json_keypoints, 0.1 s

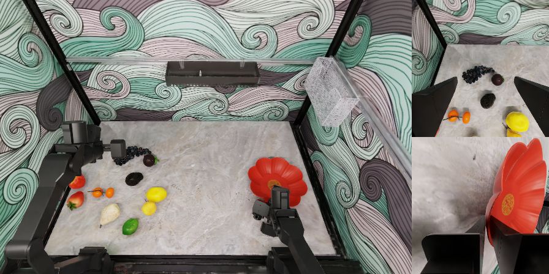R 224 -330 42, 61 -14 -78, 73 -29 62, 3. L 350 298 289, 77 -1 -64, 0 -100 1, 86. Camera -128 -56 894, 65 0 -76, -1 -100 0
{"right": {"points": [150.6, -313.6, 135.0, 215.5, -326.9, 34.3, 232.5, -333.7, 48.8]}, "left": {"points": [257.9, 299.5, 365.7, 350.1, 245.5, 289.7, 350.1, 351.5, 288.2]}}

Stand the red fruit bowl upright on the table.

{"right": {"points": [150.9, -313.1, 139.6, 216.9, -327.1, 39.9, 231.4, -333.0, 52.3]}, "left": {"points": [257.9, 299.6, 365.6, 350.2, 245.6, 289.6, 350.1, 351.6, 288.1]}}
